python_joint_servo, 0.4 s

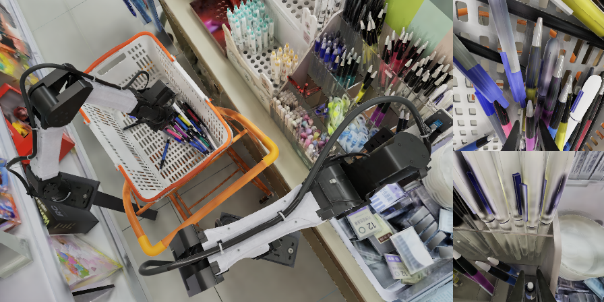R joints -50 64 61 -24 -9 -5, 255 -575 293, 68 -58 -44, -64 -76 1, 10. L joints -32 135 66 -11 -4 -93, 337 112 -143, 19 -3 -98, 86 -48 18, 17. Camera -11 -356 907, 25 20 -95, 25 -96 -14
right.servo_j([-0.879, 1.119, 1.060, -0.414, -0.153, -0.082])
right.gripper.move(0.010)
left.servo_j([-0.564, 2.356, 1.145, -0.189, -0.072, -1.628])
left.gripper.move(0.017)

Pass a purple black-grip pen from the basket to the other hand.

right.servo_j([-0.872, 1.106, 1.022, -0.403, -0.148, -0.074])
right.gripper.move(0.000)
left.servo_j([-0.560, 2.365, 1.146, -0.188, -0.064, -1.624])
left.gripper.move(0.016)
